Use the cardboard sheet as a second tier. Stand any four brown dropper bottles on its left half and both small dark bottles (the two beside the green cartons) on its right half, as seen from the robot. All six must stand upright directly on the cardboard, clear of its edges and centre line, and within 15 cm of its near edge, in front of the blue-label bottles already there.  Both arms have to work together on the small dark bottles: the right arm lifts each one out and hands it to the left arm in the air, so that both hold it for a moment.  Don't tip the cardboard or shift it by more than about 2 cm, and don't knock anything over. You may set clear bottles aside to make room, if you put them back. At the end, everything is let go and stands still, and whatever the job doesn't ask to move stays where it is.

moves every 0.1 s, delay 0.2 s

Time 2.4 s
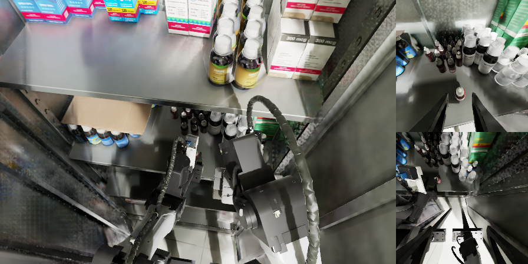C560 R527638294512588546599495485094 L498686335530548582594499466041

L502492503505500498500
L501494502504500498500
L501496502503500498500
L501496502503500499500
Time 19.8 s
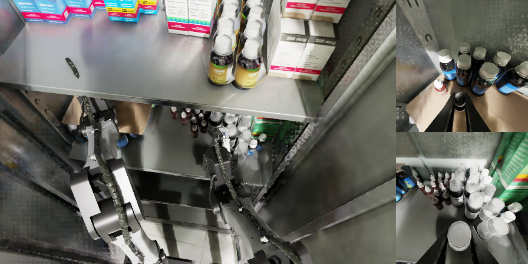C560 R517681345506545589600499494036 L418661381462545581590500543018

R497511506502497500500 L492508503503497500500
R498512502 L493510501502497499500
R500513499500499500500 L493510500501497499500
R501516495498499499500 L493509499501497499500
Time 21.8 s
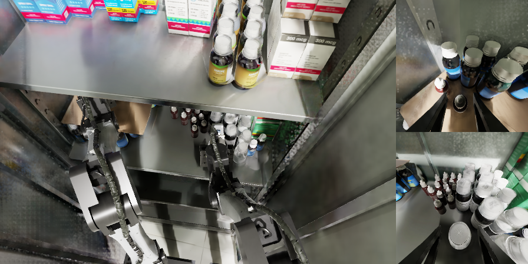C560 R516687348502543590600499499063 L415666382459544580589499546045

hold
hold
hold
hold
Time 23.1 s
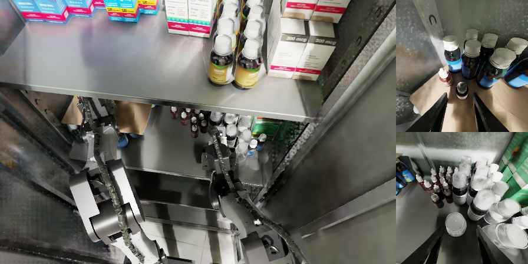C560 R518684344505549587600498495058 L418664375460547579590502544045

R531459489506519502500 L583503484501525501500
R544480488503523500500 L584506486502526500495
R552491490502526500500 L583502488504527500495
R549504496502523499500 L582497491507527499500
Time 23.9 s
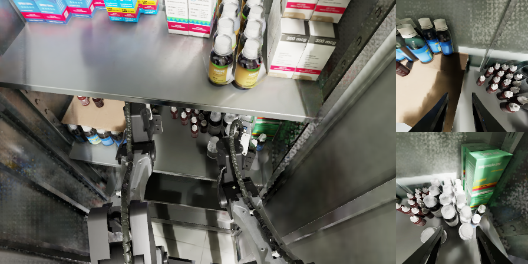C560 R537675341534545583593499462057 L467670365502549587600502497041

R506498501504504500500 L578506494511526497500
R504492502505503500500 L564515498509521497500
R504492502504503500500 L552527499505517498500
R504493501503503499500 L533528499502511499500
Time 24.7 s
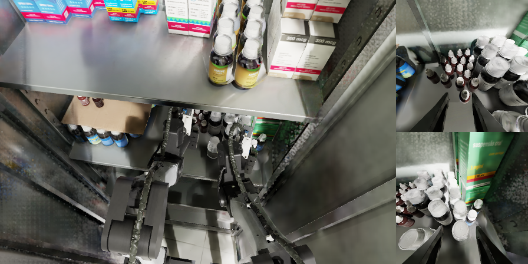C560 R539679341537546581591498459057 L495686363530547583594499467041

R501498500 L510497498503504499500
L510498497502504499500
L509499497502504499500
L508499497502504500500
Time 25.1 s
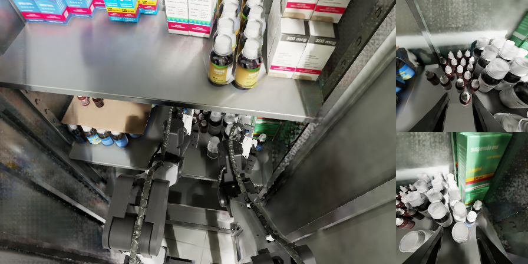C560 R539678341538544581591498458057 L496685363531545584594499466041

L505500498
L503500499
hold
hold
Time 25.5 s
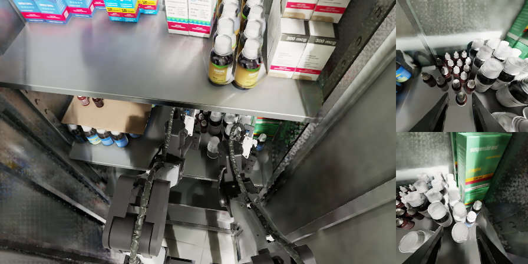C560 R539678341538544581591498458057 L498685363533544583593500463041

hold
hold
hold
hold
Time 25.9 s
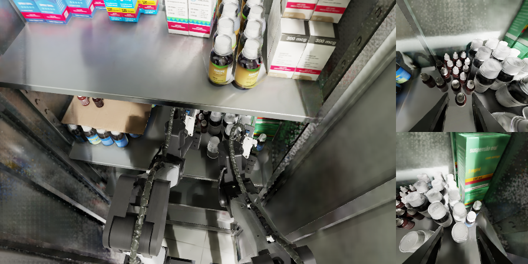C560 R539678341538544581591499458057 L498685363534544583593500463041

R498505504502499500500 L501505504501500499500
R496510508505499500500 L503510508503500499500
R498519509503499500500 L503517509502500499500
R500527509500499499500 L503519507501500499500
R500525506498499499500 L502514505500499499500
R501520504498500499500 L502509504
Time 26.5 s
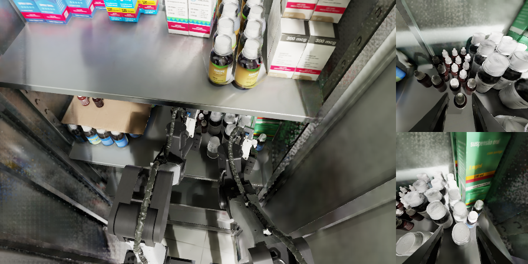C560 R539681342538542582591500458057 L499691364534544583593500462041

R499512504 L501502503
R499507503 L499499503
R499506502 L498497503
R499506501 L498497502
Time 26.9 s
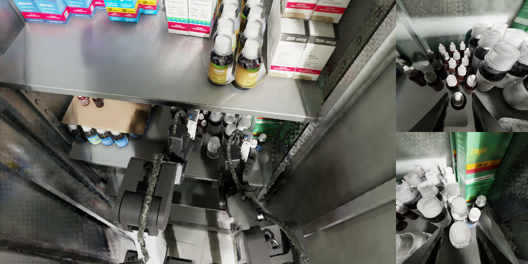C560 R540686343538543582591500458057 L500695365534545583592500462041

R499507501498499499494 L498498502500499500494
R499507501497499499494 L498499502500499500494
R500507500497499499488 L498499502500499500488
R500504500498499499488 L498499501500499500488
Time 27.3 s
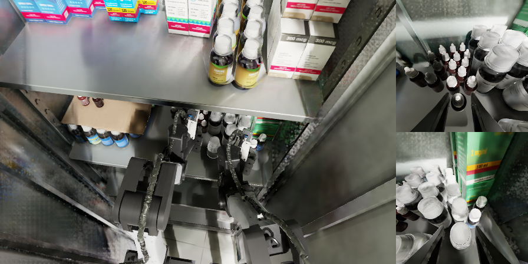C560 R540687343538543582591500458052 L500695365535544583592500462035

R500502500499499500488 L498499501500499500488
R499501500499499500488 L498499501500499500488
R499501500499499500488 L498499501500499500488
R499501500499499500488 L499499501500499500490
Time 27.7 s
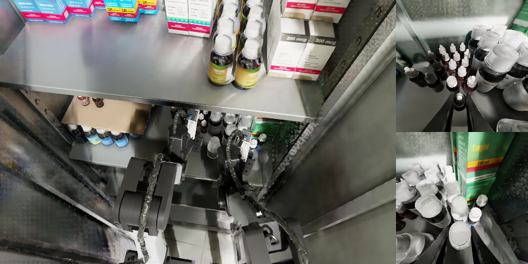C560 R540687343539544581591499458035 L500695365534544583592500462019

R499501500499499500494 L499499501500499500494
R499501500500499500494 L500499501500500500494
R499501500500500500494 L500499501500500500494
R499501500500500500504 L500499501500500500504
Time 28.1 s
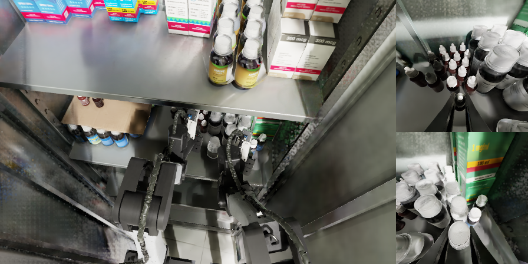C560 R540687343539544581591498458035 L500695365534544583592500462019

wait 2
R498498498497499500500 L499495499498500500500
R497494495495499500500 L498490497497500500500
R488488490495493501500 L494484492496499500500
R480483485496489502500 L491478488497499500500
R469478482499480501500 L482472480497497500500
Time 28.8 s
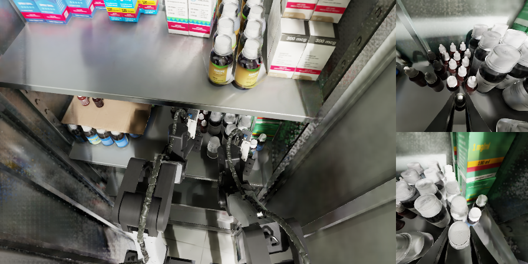C560 R540687343538545581591497459035 L499694365534546582592499462019

R460474480503473500500 L474474473495496500500
R462478482505469499500 L460468472496491500500
R465480485506468499500 L451463474496488500500
R473484491506471499500 L443456484499485500500
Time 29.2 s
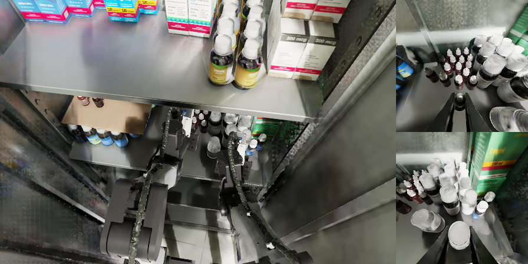C560 R530683335517548586598498481035 L492683359529547583594499467019

R479485494507475499500 L438453492500482500500
R488488499508483499500 L433454502502480500500
R492489502510489500500 L429456507503478500500
R495491504510494500500 L424468509503477500500
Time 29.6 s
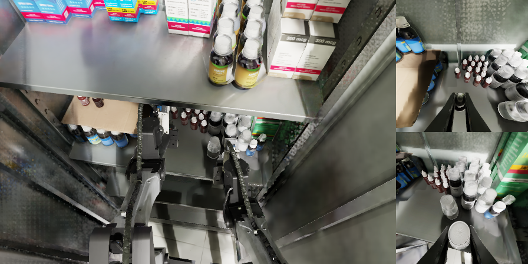C560 R524684331496549587600498506035 L473667357514545588599499485019

R497494506509497501500 L421476511502477500500
R499495507508499500500 L420489513501477500500
R500495507507500500500 L419500514499477500500
R501494506507500500500 L420506513498478500500
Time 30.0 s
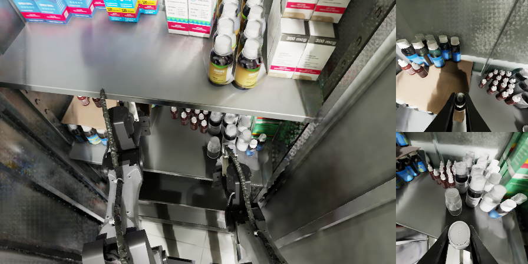C560 R522687330491548587599498511035 L451658360493542591600499508019

R501497503505500500500 L419504513498479501500
R501497502504500500500 L421498515499480501500
R502496501 L424496516500481501500
R502496501 L437495517501485501500
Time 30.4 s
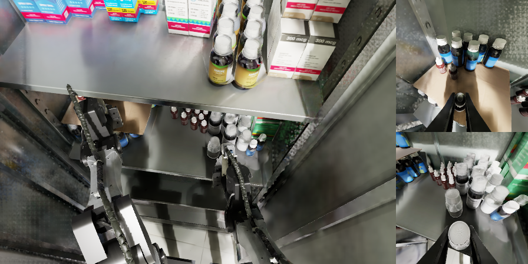C560 R522687331490545589599498512035 L421660365470545584594500534019

R502496501 L448496517502488500500
R502496501 L464500515503492500500
R502496501 L474503513503494501500
R501496501 L485509508502497501500
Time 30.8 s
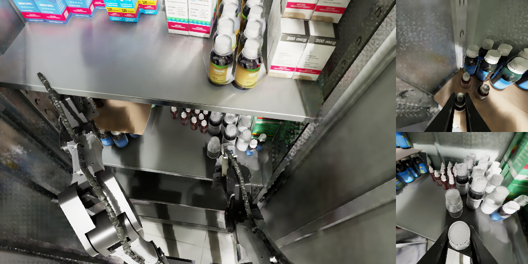C560 R522687331490545589599498512035 L405660370459545579589500546019

R501497501 L491510505502498501500
R501497501 L493508502503498501500
R501497501 L494508500502499501500
R501497501 L495508499
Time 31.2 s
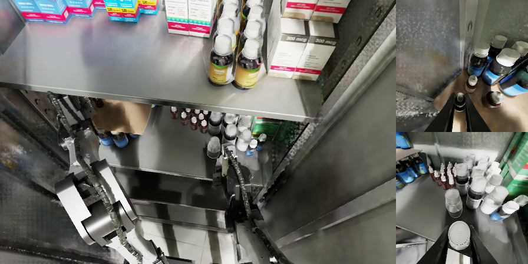C560 R522687331490544589599498512035 L401664372457546578587499549019

R500497501 L495509499
R500497501 L496507499
R500497501 L496506499
R500497501 L497505499
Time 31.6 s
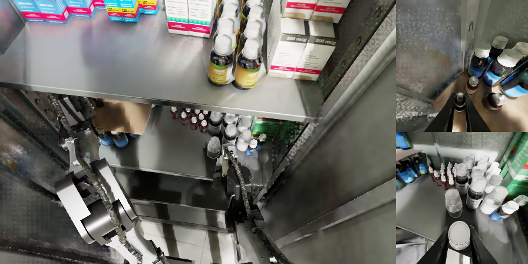C560 R522687331490544589599498512035 L401665372457545578587499549019

R500497501 L497505499
R500497501501500500528 L497505499501499501528
R500497501501500500528 L498503499501499501528
R500498501500500500517 L499501500500499501517
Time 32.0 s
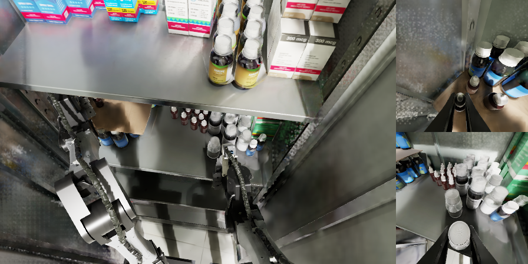C560 R522687331490544589599498512045 L400666372456545578587499549028

hold
hold
hold
hold
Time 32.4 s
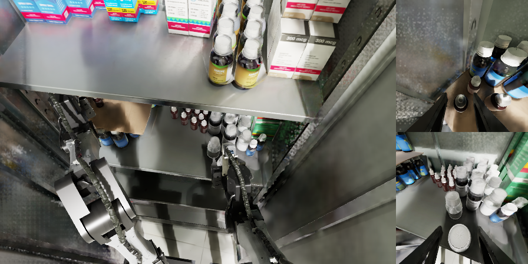C560 R522686332490543590599498512061 L400666372455544578587499550045

hold
hold
hold
hold
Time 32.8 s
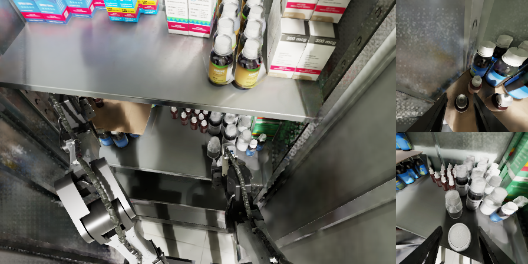C560 R522687331490544589599498512061 L400666372455544578586500550045

R500498501
hold
hold
hold
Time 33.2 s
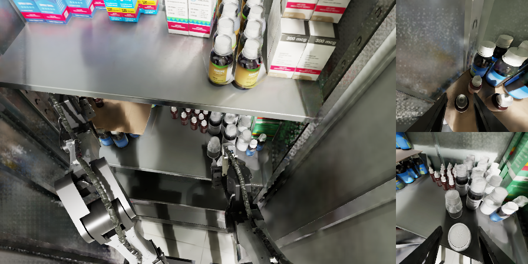C560 R522687332490544589599498512061 L400666372455544578586500550045

hold
hold
hold
hold
hold
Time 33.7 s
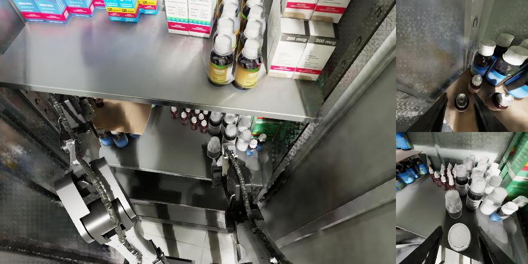C560 R522687332490544589599498512061 L400666372455545577586500550045

hold
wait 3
R500498496498500500496 L502489497500501502500
R500497492496500500500 L504478494500502505500
R500484495497500502489 L514469488502505509500
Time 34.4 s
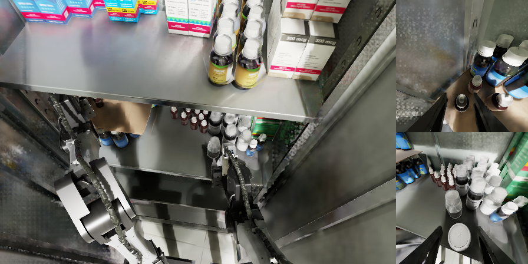C560 R522687331490544589599498512061 L400666372455544578586500550045

R500476500499501504491 L523458483504507512500
R502463509501501505493 L540462484505511511494
R503455515503501505500 L555473491505515509494
R508463518501501502494 L570490501503520506493
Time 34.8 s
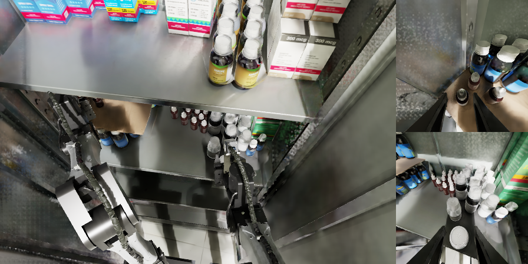C560 R523676333491541591599499511049 L404660368455542579588506547043

R511475518499500500495 L579502506501523502500
R524499521493501496500 L583503509501524500494
R533518526489502494500 L584500509502524498500
R539533524487504495500 L583498509503524498500
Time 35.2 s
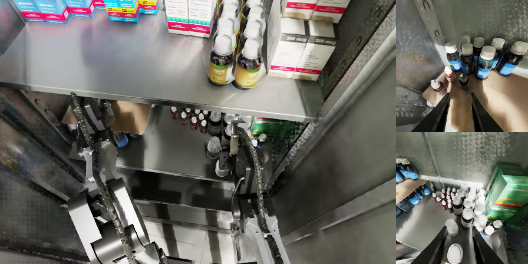C560 R528661340493535593600499507044 L426662370471543586596508528035

R539538519488505497500 L582499509503524497500
R533539506491506500500 L580502510503524496500
R529537498494507502500 L579504511504523496500
R517534495496504502500 L577513514504523495500
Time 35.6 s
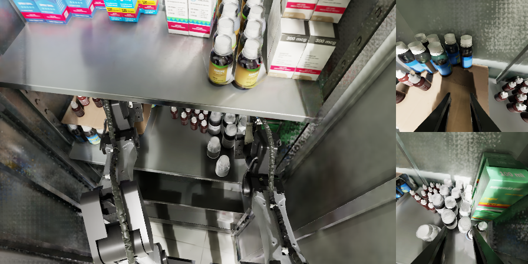C560 R541670347502546589600495500044 L448664374491544589600506507033

R509537493495502503500 L575523516503522495500
R501531495495500503500 L562533515501519496500
R498522497496499502500 L549534513501515497500
R497514498 L529527509501510497500
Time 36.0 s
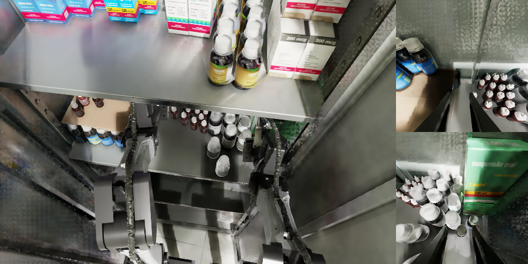C560 R548678346507550586600496494044 L473672381515544589598502482033

R497513498 L517522505501506498500
R497514498 L509509502502504498500
R497514498 L508500501503503498500
R497513497 L508496499503503499500
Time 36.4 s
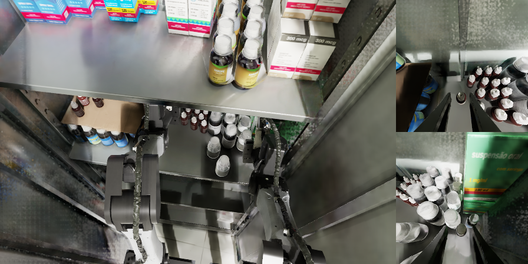C560 R548679346507550587600497494044 L479682383521546586597500477033

R498509497 L507497499503503499500
R499504499 L507498498502503499500
L507498498502503499500
L507500497501503499500
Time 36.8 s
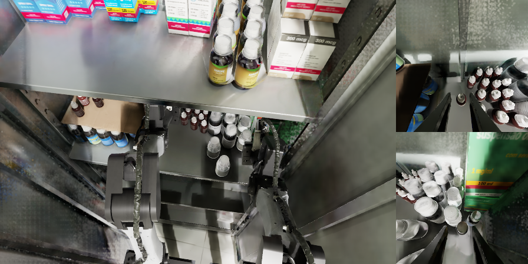C560 R548682345506552585600497495044 L479681384521545587597500476033

L505502497
L502502497
L500501498
hold
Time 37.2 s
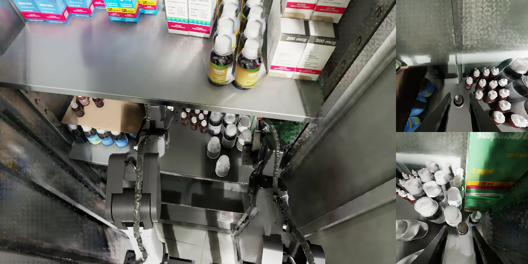C560 R548682345506552585600497495044 L481681384524543587597500474033

hold
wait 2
R502504503502500500500 L497507505502500500500
R503508507503500499500 L496515510504500500500
R504514508 L495529511
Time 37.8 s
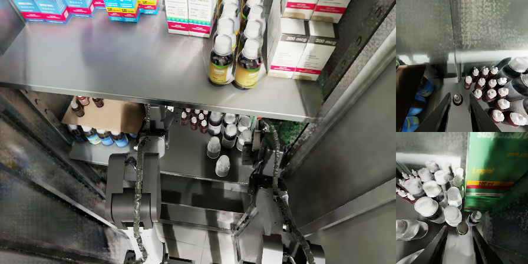C560 R548682345506552586600497495044 L481681383524543587596500474033

R505515507 L496540509499500500500
R505512505502500499500 L496535505
R505510504501500499500 L495524505499499501500
R503503504 L495513503
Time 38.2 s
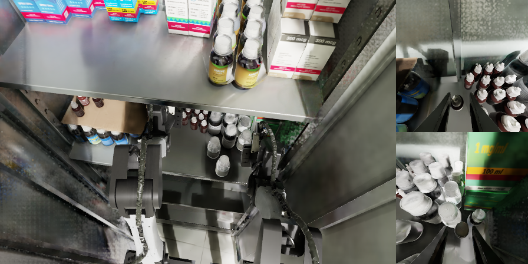C560 R549690346506553585600498495044 L481691386525543587596499473033

R502499503 L495513501
R501496502 L495513499497499501500
R501497501 L495513499496499501500
R501498501501500500494 L495513499496499501494
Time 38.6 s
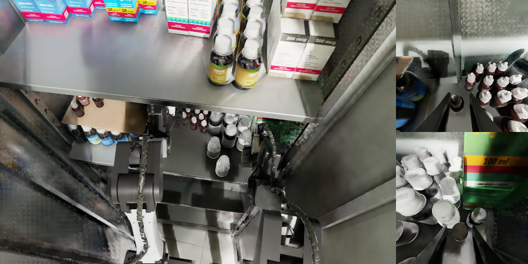C560 R549691347506552585600498495044 L481691387525540588596500472033

R501498500500500500494 L495513499496499501494
R500499500500500500488 L495513499496499500488
R500500500500500500488 L497513498496499500488
R500499500500500500488 L498512498496500500488
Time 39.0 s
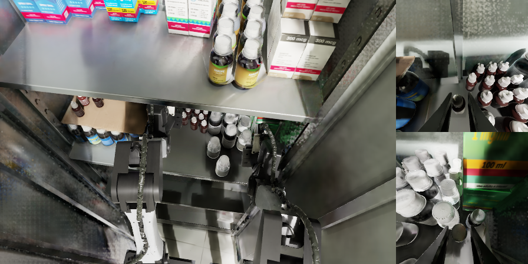C560 R549691347506551586600497495036 L480691387525540588596501473026

R500499500500500500488 L501512497495500500490
R500499500500500500488 L501512496495500500491
R500499500500500500488 L501512496495500500491
R500500500500500500494 L500512495495500500494
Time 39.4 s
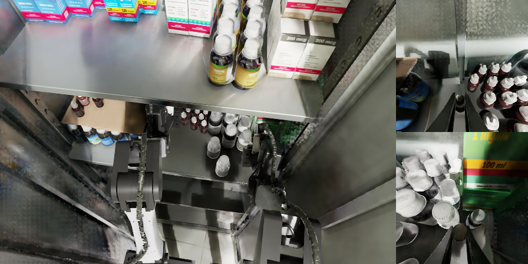C560 R549691347506551586600497495023 L480691388524539589596501473016

R500500500500500500494 L500512495495500500494
R500500500500500500494 L500511495496500500504
R500499500500500500504 L500510496496500500500
L500510496497500500500
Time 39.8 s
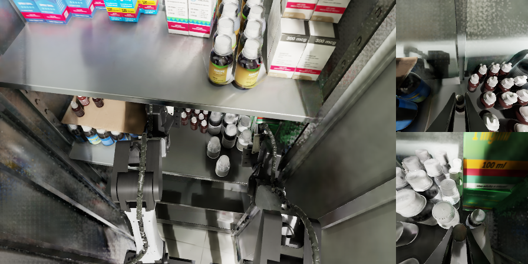C560 R549691347506551586600497495023 L480691388524540589596501473016

L500510496497500500500
L500509496497500500500
L500509496497500500500
L500509496497500500500
L500509496497500500500
L500509496497500500500
L500509496497500500500
L500509496497500500500
L500509496497500500500
L500509496497500500500
R500498499499500500500 L497502495495497501500
R499496498498500500500 L495494493494494502500
R499493498498500499500 L492485489495490504500
R499490499498499498500 L488476485496486505500
R499488500499499496500 L485466480499482506500
R498487501499498495500 L482457478502479507500
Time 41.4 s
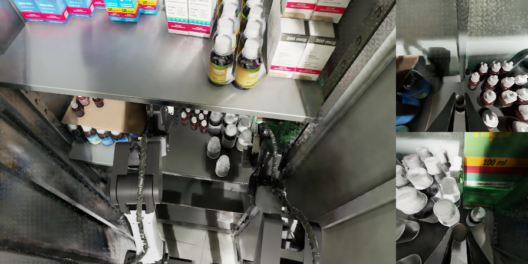C560 R549691346505554584600497495023 L479691386521545587597501476016

R498486502500498494500 L480443473505474505500
R498485503500497493500 L478428470508470502500
R496486503499496491500 L475407475516471497500
R495486502499495490500 L472386485524472492500
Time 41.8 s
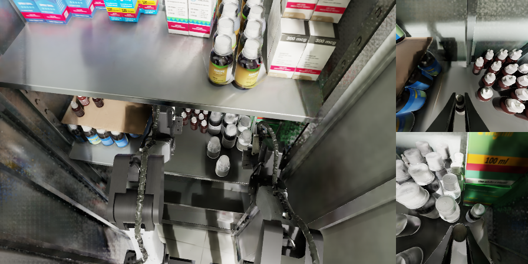C560 R549690344506558582600494498023 L476691373499560580600508496016

R494487501498495489500 L459387495529474493500
R494488499497494489500 L449398499529477495500
R494488497496493488500 L435416505526479498500
R493488495495492487500 L421426508524479500500
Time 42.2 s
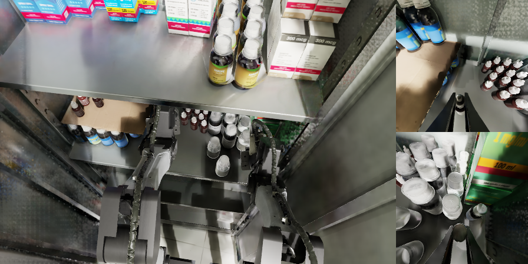C560 R547689343506560579599487503023 L470676366484557581599506516016

R489486493494489487500 L416429512524481501500
R485485491494487487500 L403431513523479505500
R478472494498486495500 L397437513521478506504
R471461497502486502500 L415443517519485507504
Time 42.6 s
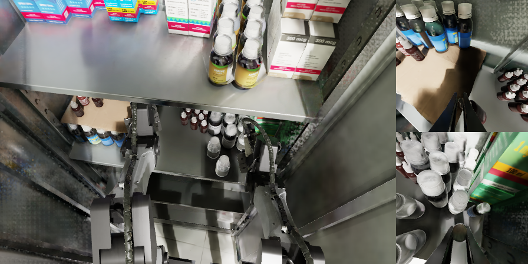C560 R544687340505565576596477513023 L450672364471555578594502533011

R471450502508488511500 L435443523518491506504
R500500500500500500500 L500500500500500500504
R500500500500500500500 L500500500500500500504
R502509499 L505494500502501501504
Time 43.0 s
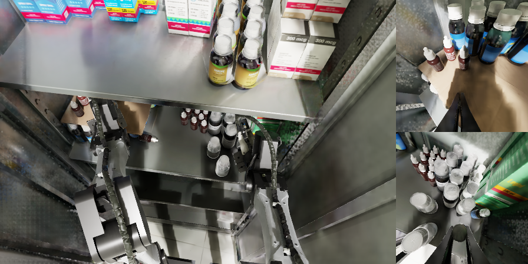C560 R539677339497564577594476524023 L423673363456557569586504552003

L493470510510499503504
R500499503 L495471511511500503500
R500498503 L495471511511500503500
R500498503 L495471511511500503500
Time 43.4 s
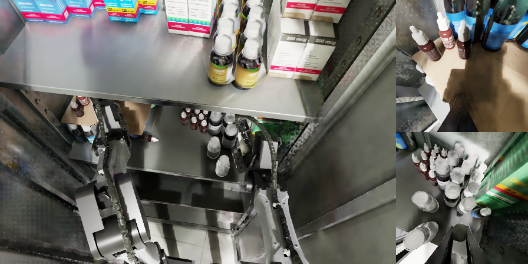C560 R539679338497566575594477524023 L425679361457563565586507550000

R500498503 L495471511511500503500
R501498503 L495472511511500503500
R501498503 L496472511511500503500
R501498503 L496473510510500503500
R501498503 L496473510510500503500
R500499502 L497475509509500503500
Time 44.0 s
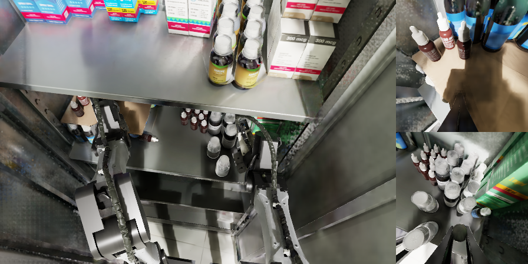C560 R539679338497565576594476524023 L425679361458563565586506550000

L497477507508500502500
L498482505506500502500
L499490503503500501500
L500498501
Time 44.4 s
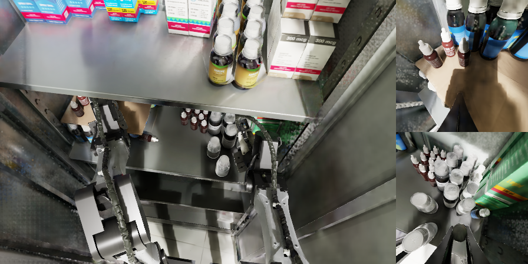C560 R539678338498564576594476523023 L424673364456557570586504550000

L500503499
L501504498
L501504498
L507505495493504504514
